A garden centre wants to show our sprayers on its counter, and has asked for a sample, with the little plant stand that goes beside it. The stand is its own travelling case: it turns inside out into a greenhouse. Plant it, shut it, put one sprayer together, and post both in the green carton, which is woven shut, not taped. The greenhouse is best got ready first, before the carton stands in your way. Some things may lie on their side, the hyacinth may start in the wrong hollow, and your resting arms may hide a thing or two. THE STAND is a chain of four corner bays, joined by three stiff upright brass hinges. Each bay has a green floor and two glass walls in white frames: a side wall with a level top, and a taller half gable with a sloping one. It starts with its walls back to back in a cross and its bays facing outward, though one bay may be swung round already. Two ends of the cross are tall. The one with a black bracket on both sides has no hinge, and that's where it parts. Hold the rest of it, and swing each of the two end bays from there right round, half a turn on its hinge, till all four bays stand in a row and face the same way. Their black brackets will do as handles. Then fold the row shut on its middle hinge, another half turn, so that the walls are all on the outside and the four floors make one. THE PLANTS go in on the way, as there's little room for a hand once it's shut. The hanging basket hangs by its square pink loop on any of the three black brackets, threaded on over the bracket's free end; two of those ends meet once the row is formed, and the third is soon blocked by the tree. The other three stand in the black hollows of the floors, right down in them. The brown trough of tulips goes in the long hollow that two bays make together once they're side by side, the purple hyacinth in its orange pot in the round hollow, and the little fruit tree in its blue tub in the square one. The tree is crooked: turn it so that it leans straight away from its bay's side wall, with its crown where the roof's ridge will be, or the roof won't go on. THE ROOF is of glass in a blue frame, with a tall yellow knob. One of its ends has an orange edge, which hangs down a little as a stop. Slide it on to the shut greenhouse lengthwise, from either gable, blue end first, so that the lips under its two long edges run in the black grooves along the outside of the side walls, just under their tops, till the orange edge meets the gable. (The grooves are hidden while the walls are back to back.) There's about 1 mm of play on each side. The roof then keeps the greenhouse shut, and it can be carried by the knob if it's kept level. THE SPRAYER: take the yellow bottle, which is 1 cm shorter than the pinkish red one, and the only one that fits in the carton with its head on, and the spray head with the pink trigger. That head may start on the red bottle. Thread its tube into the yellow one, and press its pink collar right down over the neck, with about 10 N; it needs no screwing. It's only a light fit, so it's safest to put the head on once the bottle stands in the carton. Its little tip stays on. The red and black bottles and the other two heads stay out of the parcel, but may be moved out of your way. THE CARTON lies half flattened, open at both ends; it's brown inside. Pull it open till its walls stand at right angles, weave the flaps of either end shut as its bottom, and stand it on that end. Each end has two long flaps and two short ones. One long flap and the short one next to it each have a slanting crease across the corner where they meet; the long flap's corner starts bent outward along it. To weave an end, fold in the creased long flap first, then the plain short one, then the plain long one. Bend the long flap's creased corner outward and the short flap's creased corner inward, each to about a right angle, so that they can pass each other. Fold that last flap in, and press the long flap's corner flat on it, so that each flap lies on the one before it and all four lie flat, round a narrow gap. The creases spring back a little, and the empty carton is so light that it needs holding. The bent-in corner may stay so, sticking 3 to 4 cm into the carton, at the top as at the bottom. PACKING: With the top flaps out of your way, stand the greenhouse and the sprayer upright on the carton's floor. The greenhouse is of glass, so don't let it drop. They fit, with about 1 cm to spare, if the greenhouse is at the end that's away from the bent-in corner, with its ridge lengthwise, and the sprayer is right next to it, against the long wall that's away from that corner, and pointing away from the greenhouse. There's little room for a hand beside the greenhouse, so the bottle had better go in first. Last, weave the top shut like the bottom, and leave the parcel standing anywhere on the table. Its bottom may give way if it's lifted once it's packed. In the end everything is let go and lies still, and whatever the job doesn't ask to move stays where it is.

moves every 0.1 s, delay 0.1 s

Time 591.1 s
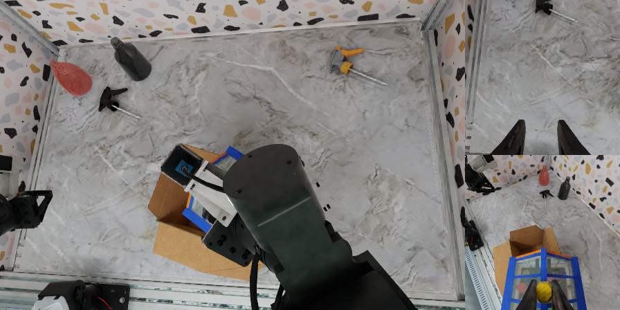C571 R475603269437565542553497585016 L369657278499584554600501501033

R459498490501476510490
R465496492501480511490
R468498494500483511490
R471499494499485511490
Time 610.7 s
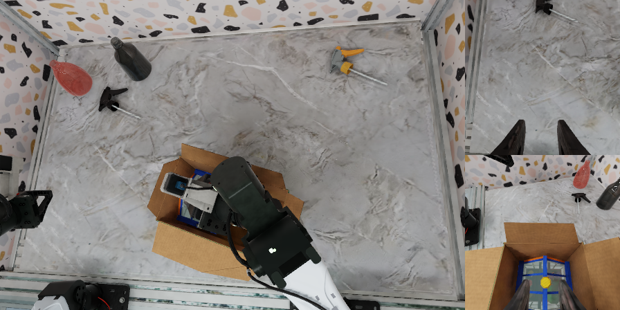C571 R455645274420554527531498595031 L369657278499584554600501501032

R505497500496501496500
R504508501496501496500
R503506503497501497500
R502503504498501498500
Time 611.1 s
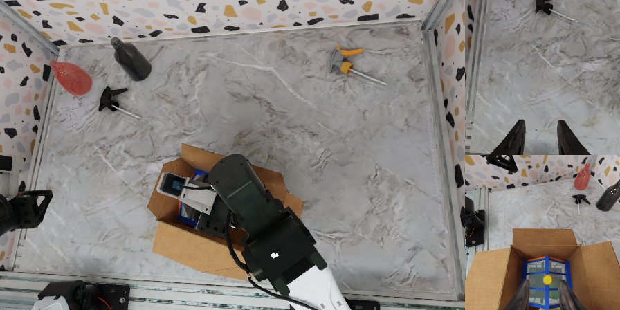C571 R456644273421555526531499595031 L369657278499584554600501501032

R502503505499501498500
R502503505499501498500
R501503505
R501503505499502498500
R501503505499502498500
R501503505499502498500
R501503505499502498500
R501503505499502498500
R501503505
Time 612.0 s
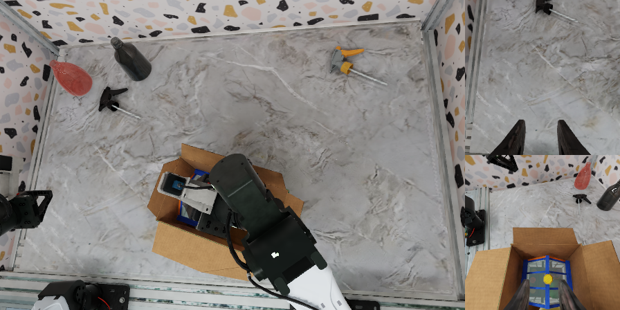C571 R456644273421555525531500595031 L369657278499584554600501501032

R501501504
R502499503
R502497503
R502497503
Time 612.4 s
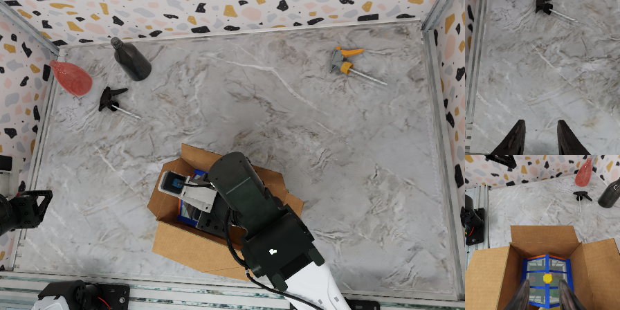C571 R456645273421557525531501595031 L369657278499584554600501501032

R501497503
R501497503
R501497503
R501498503
R501498503
R501498503
R501498503
R512491497502502496491
R522484490503503492491
R533483483505504488486
R541487476506505485491
R545494472506505483495
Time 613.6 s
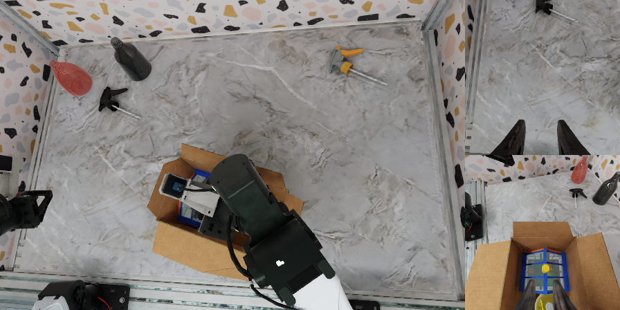C571 R462639270427561530534495594015 L369657278499584554600501501032

R547501472505505482494
R547505472505505481494
R547506473505505480500
R546506473505504480500
